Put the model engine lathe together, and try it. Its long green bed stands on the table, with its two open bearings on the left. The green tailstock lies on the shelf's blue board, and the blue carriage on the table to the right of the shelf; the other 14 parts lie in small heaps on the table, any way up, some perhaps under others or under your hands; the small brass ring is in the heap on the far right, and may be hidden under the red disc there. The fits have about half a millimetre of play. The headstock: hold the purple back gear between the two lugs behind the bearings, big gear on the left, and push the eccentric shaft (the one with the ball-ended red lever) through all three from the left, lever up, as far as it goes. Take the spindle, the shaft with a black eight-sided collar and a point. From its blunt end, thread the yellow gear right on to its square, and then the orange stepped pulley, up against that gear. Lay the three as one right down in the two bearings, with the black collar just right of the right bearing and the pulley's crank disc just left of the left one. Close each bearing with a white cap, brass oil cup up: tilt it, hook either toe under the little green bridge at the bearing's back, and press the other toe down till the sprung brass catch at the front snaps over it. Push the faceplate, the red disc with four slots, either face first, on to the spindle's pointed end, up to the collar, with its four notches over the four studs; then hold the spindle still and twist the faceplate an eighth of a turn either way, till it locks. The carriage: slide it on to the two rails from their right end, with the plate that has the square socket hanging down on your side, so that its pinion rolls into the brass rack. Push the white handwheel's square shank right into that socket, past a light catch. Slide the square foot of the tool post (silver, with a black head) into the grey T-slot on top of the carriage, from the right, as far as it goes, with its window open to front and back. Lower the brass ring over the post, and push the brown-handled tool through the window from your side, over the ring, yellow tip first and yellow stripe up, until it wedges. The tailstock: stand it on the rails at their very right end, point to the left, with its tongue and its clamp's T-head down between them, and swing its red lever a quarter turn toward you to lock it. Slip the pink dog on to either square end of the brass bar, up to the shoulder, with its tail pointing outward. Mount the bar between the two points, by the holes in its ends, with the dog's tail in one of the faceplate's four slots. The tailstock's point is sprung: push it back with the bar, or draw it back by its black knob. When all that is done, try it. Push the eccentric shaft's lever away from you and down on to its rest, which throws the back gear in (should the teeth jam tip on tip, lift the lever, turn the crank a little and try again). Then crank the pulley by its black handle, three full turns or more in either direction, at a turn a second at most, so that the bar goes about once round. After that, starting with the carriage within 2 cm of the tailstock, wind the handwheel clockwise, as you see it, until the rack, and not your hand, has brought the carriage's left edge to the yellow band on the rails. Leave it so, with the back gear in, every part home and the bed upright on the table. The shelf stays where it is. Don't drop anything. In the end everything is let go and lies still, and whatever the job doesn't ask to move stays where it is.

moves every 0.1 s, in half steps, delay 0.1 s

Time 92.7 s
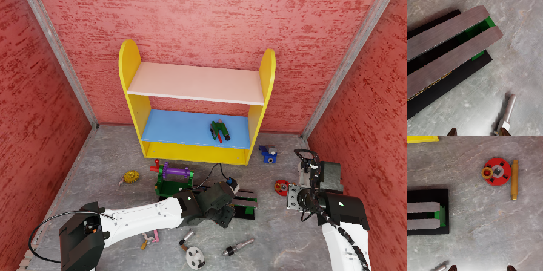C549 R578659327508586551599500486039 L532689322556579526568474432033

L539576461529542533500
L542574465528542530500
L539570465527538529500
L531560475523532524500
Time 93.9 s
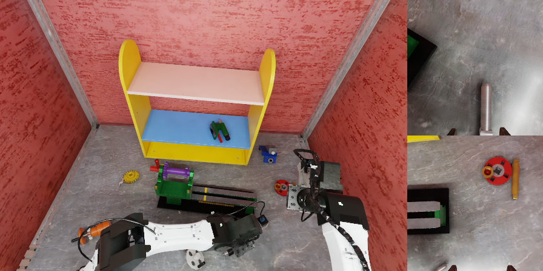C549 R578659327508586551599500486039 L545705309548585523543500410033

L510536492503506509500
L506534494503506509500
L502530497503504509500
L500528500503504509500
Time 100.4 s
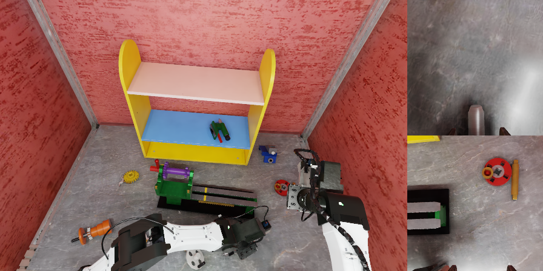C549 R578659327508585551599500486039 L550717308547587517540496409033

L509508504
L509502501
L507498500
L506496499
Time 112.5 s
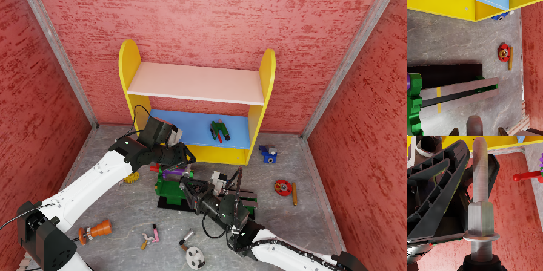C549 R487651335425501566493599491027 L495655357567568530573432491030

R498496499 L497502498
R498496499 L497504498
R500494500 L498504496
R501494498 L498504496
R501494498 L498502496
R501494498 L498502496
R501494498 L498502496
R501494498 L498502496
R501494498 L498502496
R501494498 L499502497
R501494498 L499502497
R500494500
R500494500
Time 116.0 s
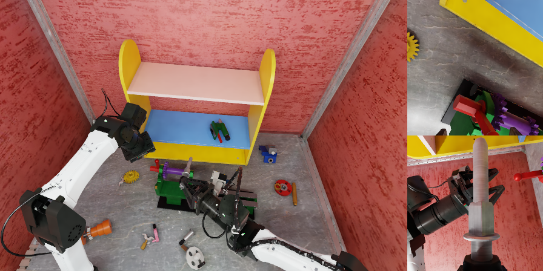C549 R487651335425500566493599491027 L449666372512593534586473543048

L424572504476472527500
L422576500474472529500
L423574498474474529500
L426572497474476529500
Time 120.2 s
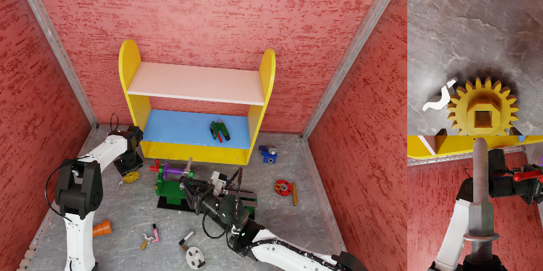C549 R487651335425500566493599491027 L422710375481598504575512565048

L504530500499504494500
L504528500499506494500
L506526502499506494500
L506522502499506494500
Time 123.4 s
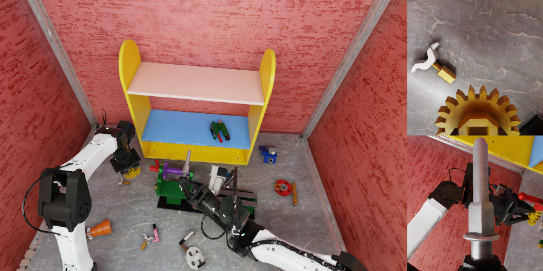C549 R487650334425499566525592531027 L430694370505599512582490556029

R496496500525502480490 L524408473520510480490
R496498500527502477490 L528396468524512477490
R496498500521502482490 L521408478521510482490
R494496498522502484490 L522406476524510482490
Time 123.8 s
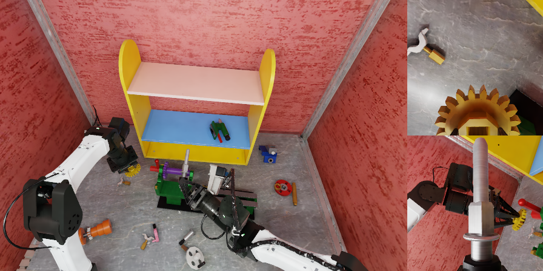C549 R487649334425498566534585541027 L433683367514597519583478551029

R494496498524502482490 L526408471522512481490
R494496498527502480490 L531400463526514478490
R496498500520502484490 L526412471524512482490
R494498501521502482490 L526410467524512482490
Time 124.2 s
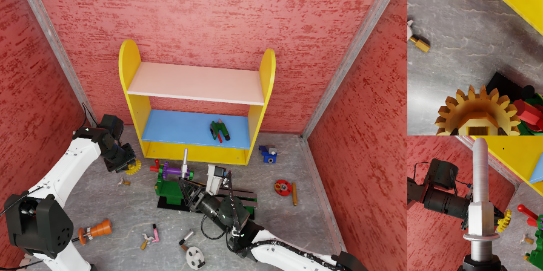C549 R487649334425497566541577550027 L436673363523593527583466545029

R493498500524502482490 L528412463525514480490
R494498498526502478490 L534404455527516480490
R494498498521502482490 L527418465525514483490
R493500500521502482490 L528412463528514482490
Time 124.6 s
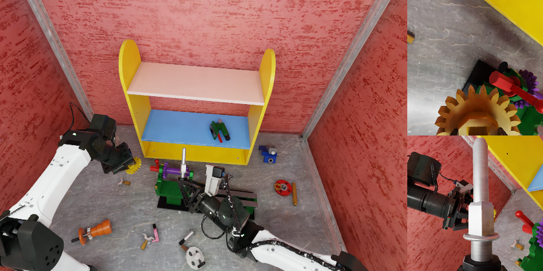C549 R486648334425497566547567558027 L439663358532588534582456537029

R493498500525502480490 L529414459526516481490
R493498500526502478490 L533408452529518481490
R493498500530502476490 L533396445536520478490
R491498499531502475490 L533396441537522479490
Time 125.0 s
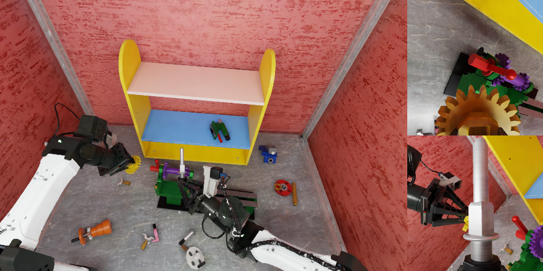C549 R486648333425496566554554565027 L442654352541582540580446528029

R491496499530502476490 L532402442536522478490
R491498499530502476490 L531406444537524479490
R491498499531502475490 L532408440537524479490
R491498499530502476490 L530414443538524482490
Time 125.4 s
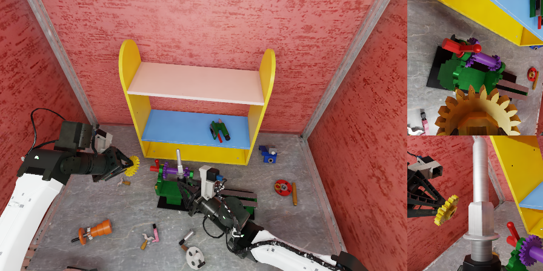C549 R486648333425496565560537571027 L446644342552572546576437514029

R491498499530502476490 L527410439541524481490
R491496499531502475490 L525412435543524480490
R490498501527502477490 L522420440542524482490
R490498501531502475490 L522416436548524481490
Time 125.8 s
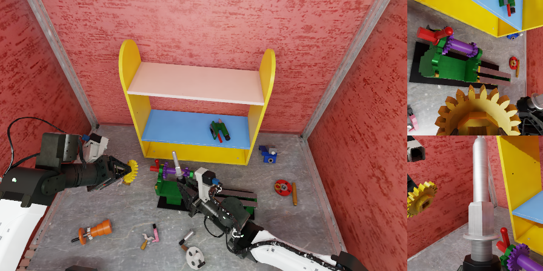C549 R486648333424495565564518575027 L448636332561562549572430499029

R490496501533502474490 L525416435551526480490
R490496501528500478490 L524426449544524483490
R488496500531500475490 L530430457544528483490
R488496500532500473490 L536438466544532483490
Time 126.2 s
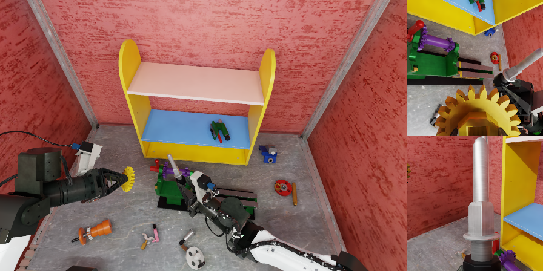C549 R486647333424495565565499576027 L451629323570549552565426482029

R488496500526500478490 L531448475539526484490
R488496500522500481490 L530462486528522490490
R488494500520500484490 L527468496522518492490
R488494500519498486490 L526476500518514495490
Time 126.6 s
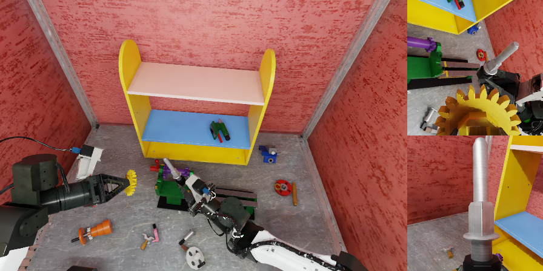C549 R486647333424495565565482574027 L454629321576543549560425473029

R487494499516498486490 L523482501515512495490
R487494499514498490490 L521480501515510495490
R487494499510498492490 L516476501515508495490
R487492499519498486490 L513470501516506494490
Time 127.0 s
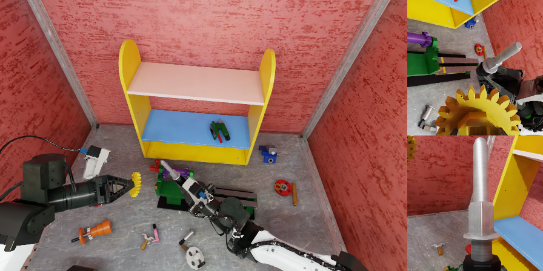C549 R486647333424495565564471572027 L456632321578544545559424472029

R485492497527498477490 L510466499516504494490
R485490497534498472490 L508464498518504495490
R483488496539498468490 L508462498518504495490
R483488496540498467490 L508464498518504495490
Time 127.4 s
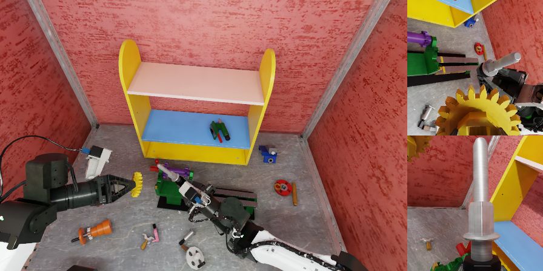C549 R486647333424495565559453565027 L456632321578544545558424472029

R483486496542498465490 L508464498518504495490
R483484496542498465490 L506468499515504495490
R483484496542498465490 L504476500509502497490
R483482496542498465490 L504480498507502497490
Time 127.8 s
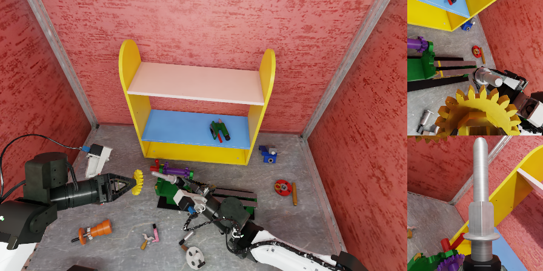C549 R486647333424495564549430553027 L457630322579541546557425468029

R482482495543498463490 L502484497
R483484496531498475490 L500486496
R483484496519496486490 L500490496
R486486496508496495490 L499494497
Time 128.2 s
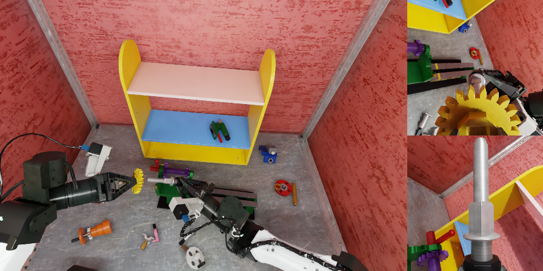C549 R485647333423495564537416539027 L457629322580539546556425466029

R486486496
R487486499
R487486499
R488488500
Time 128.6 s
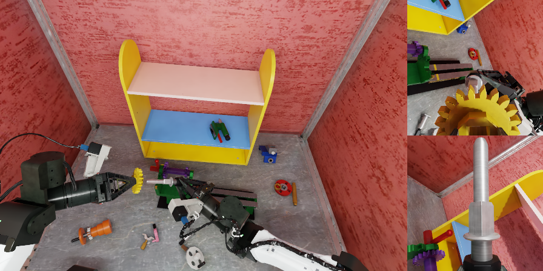C549 R485646332423495563536415537027 L458628322580539546556425465029

R491496499
R494506501
R496512502495498497490
R498510503
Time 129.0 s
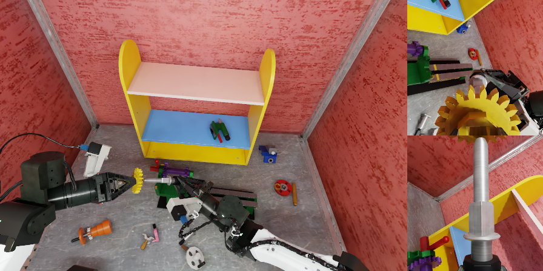C549 R484644332422494562537415537027 L458628322580539546556425465029

R499506502
hold
hold
hold
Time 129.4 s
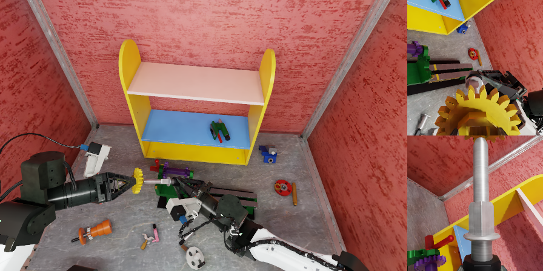C549 R483645332421496562535415539027 L458628322580539546556425466029

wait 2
L502508501501498498490
L502512501502496497490
L502514504
L501514506
L501512510
L501512510
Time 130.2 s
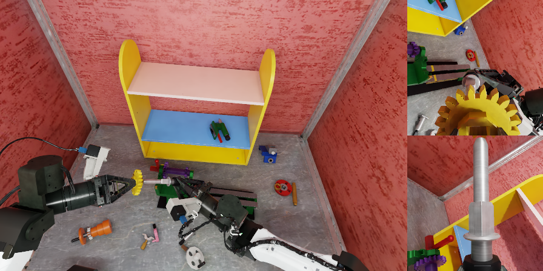C549 R483645332421496562535415539027 L458628320581536547555424464029

L501514510
L499514509
L497512508
L498506506
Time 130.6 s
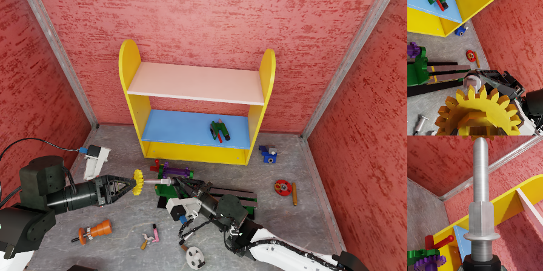C549 R483645332421496562535415539027 L458629321580536547555424465029

L500504504
hold
hold
hold
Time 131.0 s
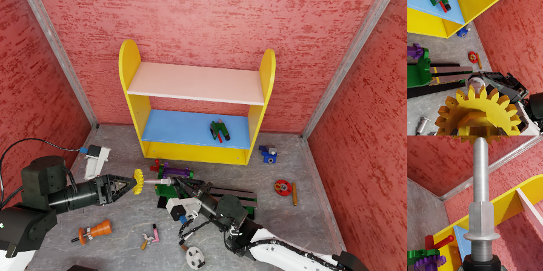C549 R483645332421496562535415539027 L458629322580537548556425465029

hold
L500500500497498498490
L500502500494496498490
L500502500496496500490
hold
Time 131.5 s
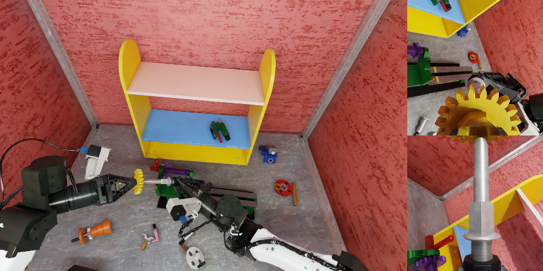C549 R483645332421496562535415539027 L458630322579537548556424467029

L505504503
L511506505
L517510506
L517508511
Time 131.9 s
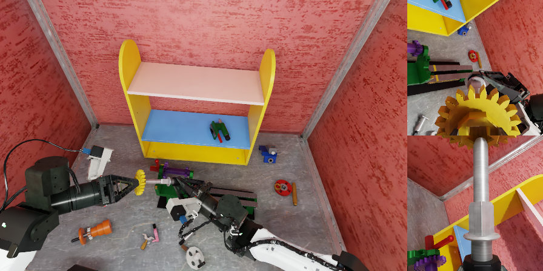C549 R483645332421496562535415539027 L460631322579538548556424467029

L521512511
L524512511
L524512511499498497490
L515506510
